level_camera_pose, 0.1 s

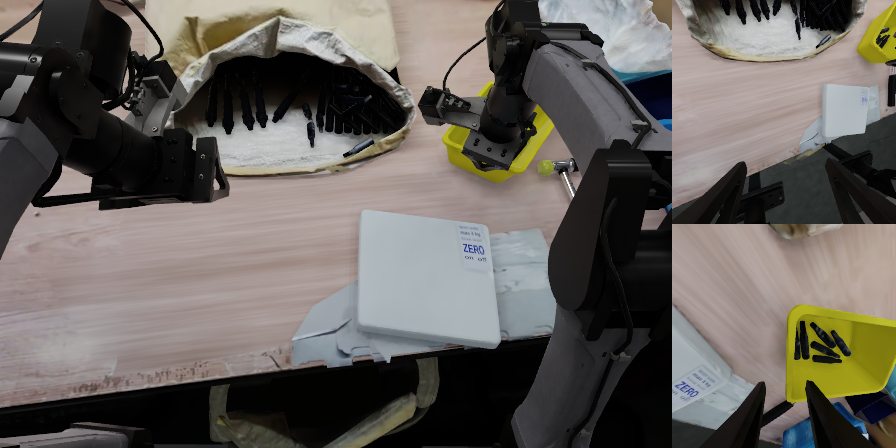R 241 602 447, 11 98 19, 44 -22 87, 43. L -158 478 298, 29 92 25, 96 -28 -8, 82. Camera 698, 2 88 47, 100 -2 0
R560651362511598519544478587043 L460620324529592525596472492082

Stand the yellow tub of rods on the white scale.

R562659364511597520545477586042
